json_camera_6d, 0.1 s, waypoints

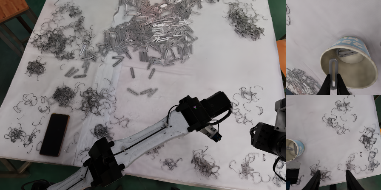R 349 115 540, 12 -3 99, 94 32 -10, 45. L 176 72 690, 17 5 98, -66 74 8, 12. Camera 761, 1 -35 -93
{"right": {"position": [0.349, 0.115, 0.540], "rotation": [0.311, -0.948, -0.065, 0.943, 0.316, -0.105], "gripper": 0.045}, "left": {"position": [0.176, 0.072, 0.690], "rotation": [0.727, 0.667, -0.161, -0.664, 0.743, 0.081], "gripper": 0.012}}

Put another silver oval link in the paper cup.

{"right": {"position": [0.349, 0.115, 0.539], "rotation": [0.311, -0.948, -0.065, 0.943, 0.316, -0.106], "gripper": 0.045}, "left": {"position": [0.175, 0.087, 0.727], "rotation": [0.722, 0.678, -0.140, -0.682, 0.731, 0.024], "gripper": 0.008}}
